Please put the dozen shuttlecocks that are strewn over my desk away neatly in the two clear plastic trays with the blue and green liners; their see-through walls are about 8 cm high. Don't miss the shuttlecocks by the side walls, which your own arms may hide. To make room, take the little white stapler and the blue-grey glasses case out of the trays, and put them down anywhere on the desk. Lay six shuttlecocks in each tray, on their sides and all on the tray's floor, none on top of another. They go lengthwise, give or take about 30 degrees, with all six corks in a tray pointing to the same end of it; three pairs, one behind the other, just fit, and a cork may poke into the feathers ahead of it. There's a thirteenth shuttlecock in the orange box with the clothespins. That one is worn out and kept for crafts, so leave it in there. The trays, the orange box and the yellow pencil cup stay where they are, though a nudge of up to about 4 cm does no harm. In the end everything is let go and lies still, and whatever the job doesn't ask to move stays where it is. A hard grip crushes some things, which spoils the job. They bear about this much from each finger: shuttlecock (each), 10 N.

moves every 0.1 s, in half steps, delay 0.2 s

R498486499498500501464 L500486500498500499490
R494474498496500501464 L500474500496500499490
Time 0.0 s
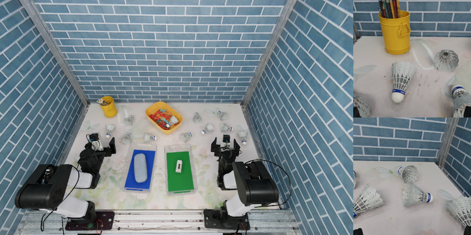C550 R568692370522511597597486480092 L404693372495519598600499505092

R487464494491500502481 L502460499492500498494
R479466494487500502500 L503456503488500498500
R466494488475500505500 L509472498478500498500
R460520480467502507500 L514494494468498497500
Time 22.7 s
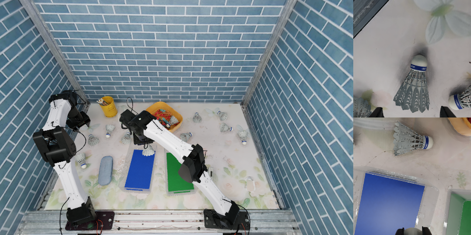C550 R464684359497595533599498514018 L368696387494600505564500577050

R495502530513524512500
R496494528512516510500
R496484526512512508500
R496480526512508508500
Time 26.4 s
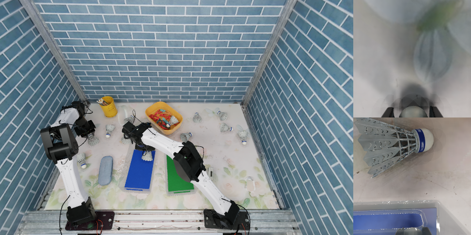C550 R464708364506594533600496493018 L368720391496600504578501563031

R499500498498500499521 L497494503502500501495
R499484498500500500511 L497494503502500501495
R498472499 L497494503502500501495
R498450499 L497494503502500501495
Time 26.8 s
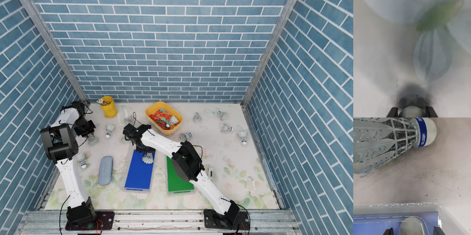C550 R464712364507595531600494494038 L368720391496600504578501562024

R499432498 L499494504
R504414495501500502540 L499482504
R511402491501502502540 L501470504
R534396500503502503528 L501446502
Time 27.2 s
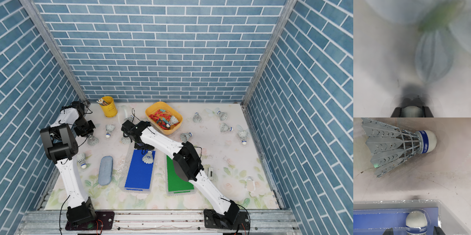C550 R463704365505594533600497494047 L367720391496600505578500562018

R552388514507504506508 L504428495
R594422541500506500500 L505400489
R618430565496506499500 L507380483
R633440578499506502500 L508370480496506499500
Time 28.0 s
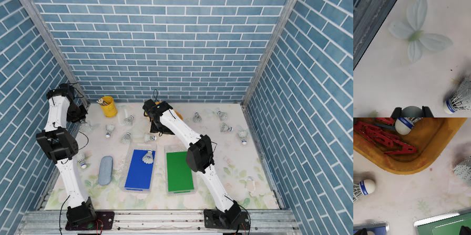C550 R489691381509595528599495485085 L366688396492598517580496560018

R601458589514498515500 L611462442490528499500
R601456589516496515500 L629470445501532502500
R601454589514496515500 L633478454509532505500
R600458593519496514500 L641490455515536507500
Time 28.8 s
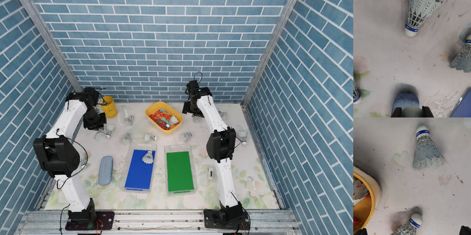C550 R530686409502593536597507478085 L404683376497599511596500529018

R505542526501492504500 L632496464519526512500
R484516518505494506500 L630494462517524511500
R480498513507494504500 L631490460517520511500
R484492512505496504500 L611508464516516509500
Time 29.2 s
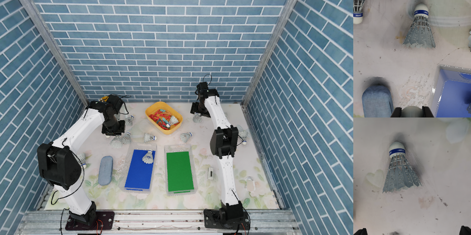C550 R539695414501594533597507477085 L428684370496598519600503507018

R485492508505496504500 L589528468514512508500
R486492506 L545542482512506508500
R486492504 L516542496513502506500
R489492503 L498524508511498503500
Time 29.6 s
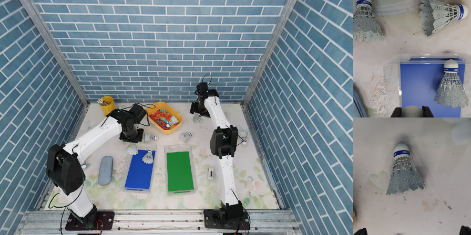C550 R538696415500594534597508478085 L448686363496597523600506493018

R491488503 L497506510512496502500
R493488502 L499492510510496501500
R496488501 L499492504508496502500
R499488502 L496492501508496502500
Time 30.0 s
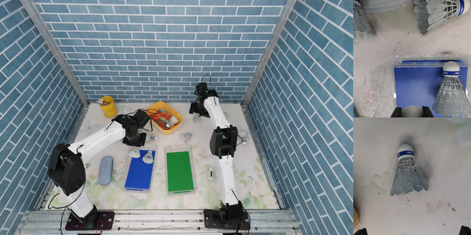C550 R537696416498594534597509479085 L450692363495597525599508491018

R500488500 L496492501506496502500
R500490500 L494494500506498502500
R500490500 L494494498
R500490500 L497496497
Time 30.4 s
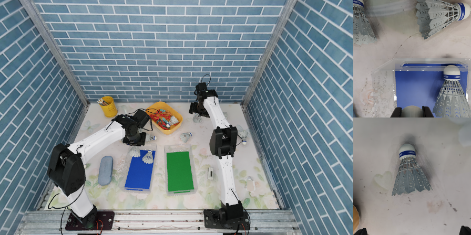C550 R537696416498594535597510479085 L449692363494596527599508493018

R501490498
R501490498
R501492498
R501492498
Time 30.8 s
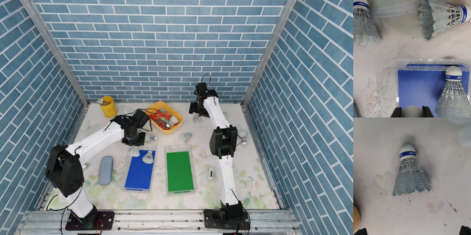C550 R537696416498594535597510479085 L449691363493596529599509494018

hold
hold
hold
hold
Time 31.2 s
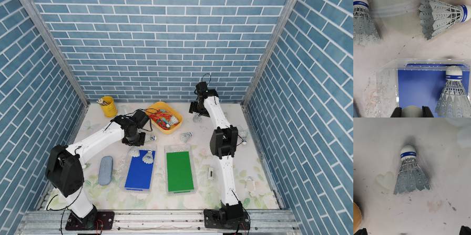C550 R537695416498593536597510479085 L449691363493596528599509493018

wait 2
R503518509499496498500 L498516506
R505532518499492496500 L495532511
R504562528498482491500 L493562517
R505594539499476489500 L493584523
R503618539497480491500 L494592525
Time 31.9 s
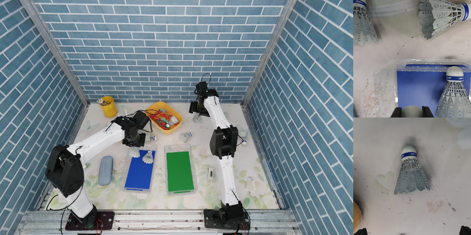C550 R537694416498593537598510482085 L449694363493596528599509493018

R503628530493488494500 L494592527
R504612522493494496495 L498576527
R503592518495496496495 L501558525
R504568514496498499495 L502536521
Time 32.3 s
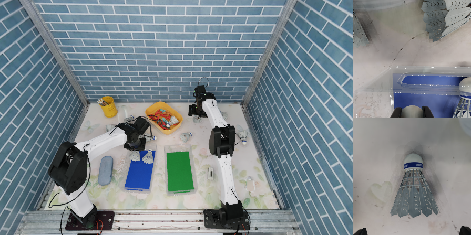C550 R536705420498593537599506491084 L447706364493596528599510493018

R506556508496500499495 L500526515
R507552504494500498495 L497522510
R508550502492500498495 L494522505
R508546500492500498495 L493522502494500500500
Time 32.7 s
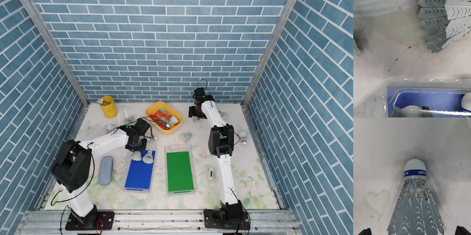C550 R536709422497592538599506492076 L448709366494595531599508493018

R508546500492500498495 L494524500493500502500
R506540500494500498495 L494520498493500502500
R504524501496500499495 L499514498
R501506502500500500495 L501504498498502499520
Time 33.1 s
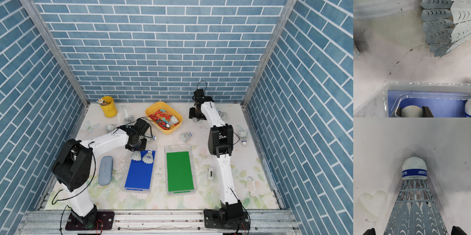C550 R536713422498593536600505492069 L447711367494595530599509493018

R501498504502500501495 L502498499501500498520
R501494504502500501495 L500486500500500500511
R499496502 L501474498
R499496502 L500448500
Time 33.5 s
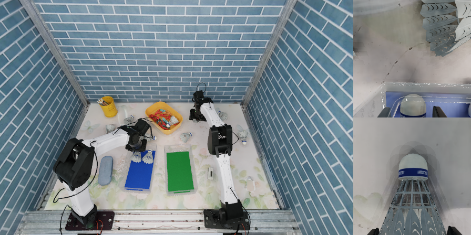C550 R536715422498594535600505492062 L447712367494596528599509492038

L501420502
R498484499 L501386504501500496510
R497472497 L498364499499500498510
R498442493502500501500 L457370506493500496506
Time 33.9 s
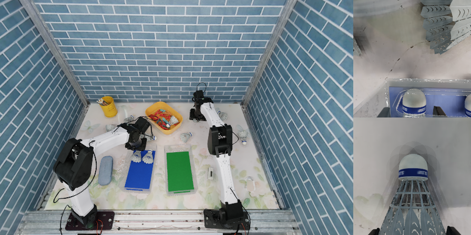C550 R536715422498594535600505492061 L447710367493596527599510492038

R502422488504500501500 L419388513487500496500
R502390480508502502500 L373432518478500498500
R501356475515502507500 L360462521473504500500
R493322460519502514500 L364488522471510500500
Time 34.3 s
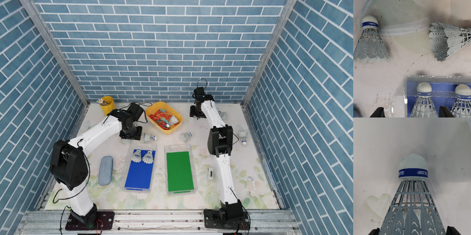C550 R536708423497592538600506492061 L441690373496596526600506495048

R485296452522502523500 L373502527470514497500
R462338409499504525500 L375504527470516495500
R444404373472504525500 L376498530473516494500
R446462367464506523500 L395512523475514494500
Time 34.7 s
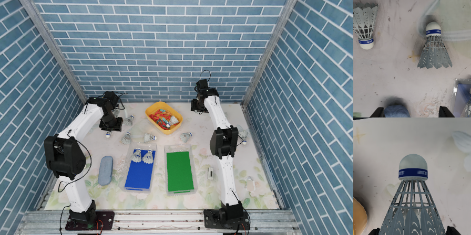C550 R535687420493589545599511493061 L415688381495599515600505497048

R444486373466504521500 L415532512475514493500
R443480368479506523500 L460548494479514494500
R443460376493508529500 L489550488483512495500
R433454369502510534500 L512526487491510495500
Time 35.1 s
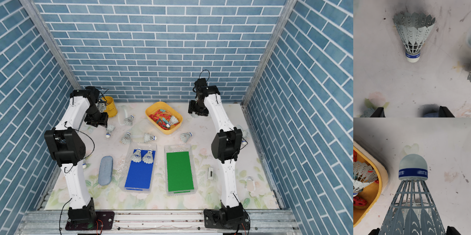C550 R528682402486594531598518490061 L395692388497600505600503496048

R420454370507510540500 L516512494495506496500
R413464365504510541500 L513506498
R411474365502510542500 L513502500
R413482365500512542500 L513502500
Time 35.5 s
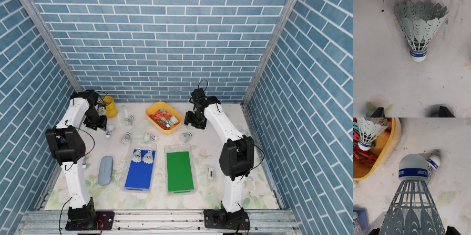C550 R519680379475593525595529486061 L393696386499600500600501492048

R416486362498512541500 L513502500
R424506377499514537500 L513502500
R432526392498514535500 L509498498
R454542438498514529500 L504496499
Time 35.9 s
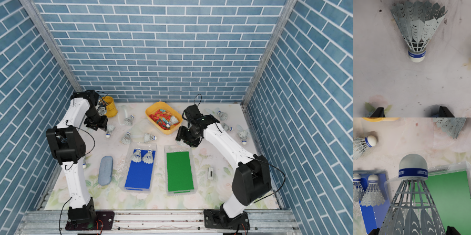C550 R506681355461589524589543484061 L394697386499600499600501492048

R471546477499512523500 L501496498
R482520503503510518500 L501496498
R488500507506506514500
R490488505505504510500
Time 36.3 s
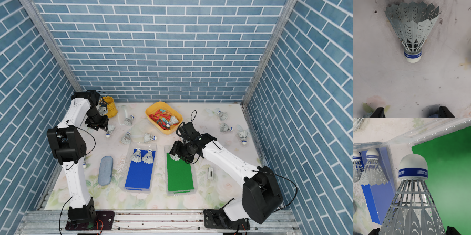C550 R500690343454586522584551480061 L395697386500600499600500491048

R496492499502504507500
R500496494500504506500
R502496494
R502496494
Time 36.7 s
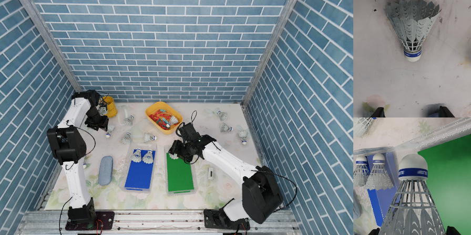C550 R498690344451584525582554480061 L395697386500600498600500491048

R501492496
R501492498
hold
hold
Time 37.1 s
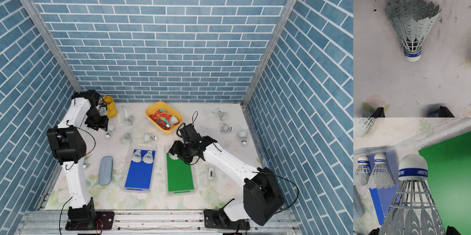C550 R498689344450583526580556479061 L395697386500600498600500491048

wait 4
R499520502 L499516504
R501538504 L500534508
R498570508 L502568513
R493592515 L502600515
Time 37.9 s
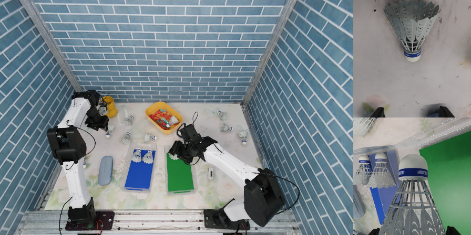C550 R498689343449582526580556479061 L395697386500600498600500491048

R487598517 L501610517500500500495
R484588520 L499606523502500501495
R477556527506502502500 L498582522506500500495
R474534532507500504500 L498562522506498500495
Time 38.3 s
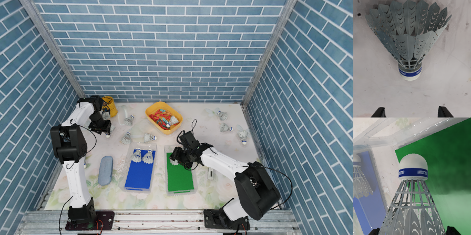C550 R499703342451584523581554477061 L395707386500600497600500491047

R479518527508500502500 L498538514506500500495
R488510519 L499526510504500501495
R493506510 L499522502500500500495
R496508507 L501518498498500499495
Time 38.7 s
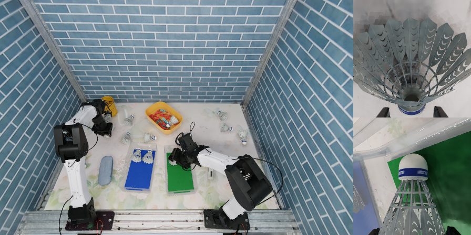C550 R497710346450583525580555477061 L395717389500600500600500491038

R496510505 L499518496498498499495
R497510503 L499518496498498499495
R497508503 L499518496496498499495
R498504501 L499512498498500499495
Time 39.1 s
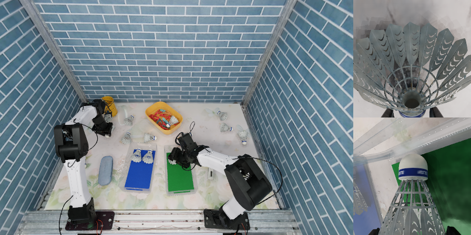C550 R496710346449582526580556478061 L395717390500600500600500491031

R501504502501500498508 L499506498498500499495
R506506502499500498508 L500500500500500500495
R506488502500500500505 L500498500500500500495
R506472502 L500498500500500500495
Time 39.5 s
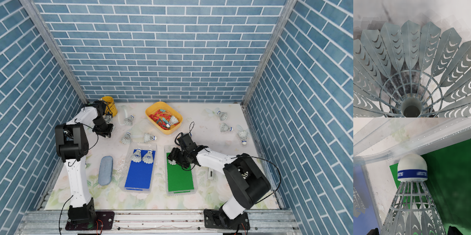C550 R496711346450583526580556478066 L395719390500600499600500491024

R504440501
R502410501
R502376501504498501517 L498482499
R506362495504498499517 L498466499
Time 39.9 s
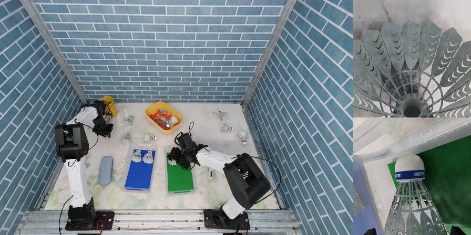C550 R496709346451583525581555477068 L395719390500600499600500491018

R518354495505494491509 L498430499
R533354493507492485500 L498398501
R575400522508486480500 L499360498502510499500
R613448548509484476500 L500338487502520499500
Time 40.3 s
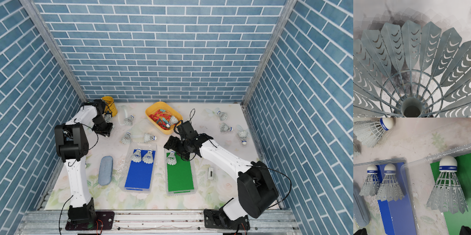C550 R494686350449581529579558481085 L395715390500600499600500491018

R642494570509482471500 L523330473506550500500
R634510576509476471500 L546334457512576502500
R619510577512468474500 L601388436503598503500
R613500582516464475500 L648420430501614502500
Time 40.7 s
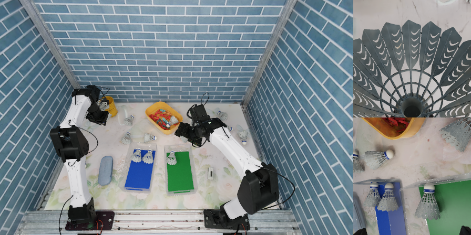C550 R511676362457583535585550485085 L396692394500600507598502479018

R612494586520462477500 L678450434509626505500
R612492588520462477500 L682474438515630507500
R610494585518462476500 L670484449523632507500
R610496585516462475500 L664480468534634506500
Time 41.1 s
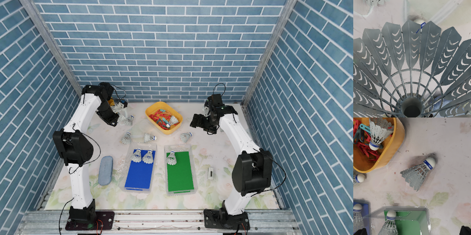C550 R532677379465586538592539497085 L420683383502600505571503430018

R610496585516464475500 L666472477539636508500
R610498585513464477500 L668470477541638510500
R604498577511468478500 L666466477542636515500
R596500570508470480500 L662466475543634517500
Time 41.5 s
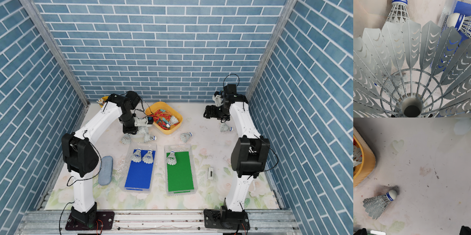C550 R552677398471586543596526512085 L449685374505599511509510401018

R584504554510472482500 L662468475542628519500
R575506548511476484500 L666472481542622521500
R585518551518478480500 L661484484537610524500
R594528568528478477500 L652490481532598524500
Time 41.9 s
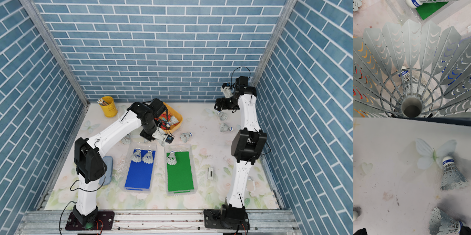C550 R569676414476584548596513524085 L478682366510597522443524421018

R571570550514478481500 L618514483528584525500
R543600536500480485500 L587534482525572526500
R514598517490482491500 L536546490518552524500
R502582507489486495500 L515540505516536517500
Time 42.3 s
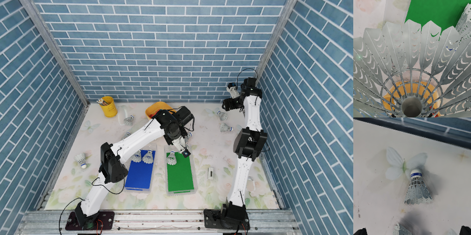C550 R583683422481583553595502531085 L505683362516594531411527464018

R499544502495490496500 L502520515512520508500
R498510501501494498500 L501496517512510502500
R497498503502494499500 L505474518512506495500
R494498498 L502474513510502495500
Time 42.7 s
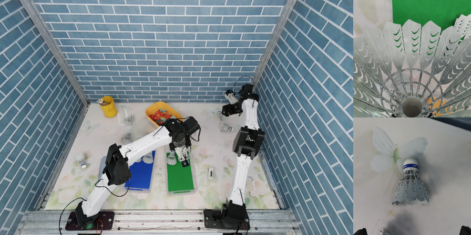C550 R585696423481586547594501535085 L508693359512595530403518482018

R494498498 L499474510507502496500
R494500498 L497476510507500498500
R494500498 L497472510507500498500
R495498496 L498474508506500495500
